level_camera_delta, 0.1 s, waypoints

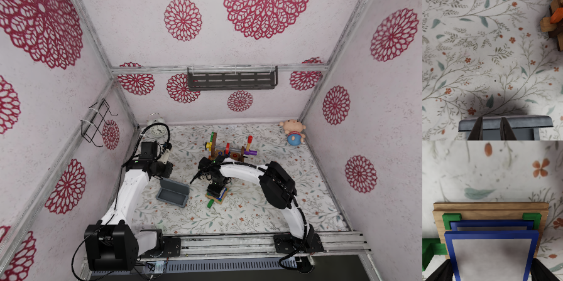R 24 855 383, 0 100 0, 48 -1 87, 69. L -212 718 436, 20 84 51, 94 -1 -35, 17. Camera 891, -1 77 64, 100 1 0

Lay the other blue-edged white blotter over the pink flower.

R499500501500500502513 L500500500500500500500
